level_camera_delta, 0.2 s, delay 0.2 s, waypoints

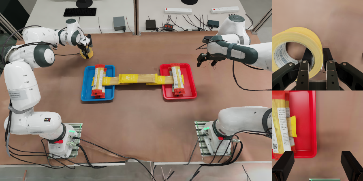R 458 828 595, 0 100 0, 100 0 2, 82. L -468 1037 869, -1 100 -1, 27 -1 -96, 22. Camera 1073, -2 90 44, 100 2 0

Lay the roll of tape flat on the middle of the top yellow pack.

R501500500500500499501 L526390483501500500478
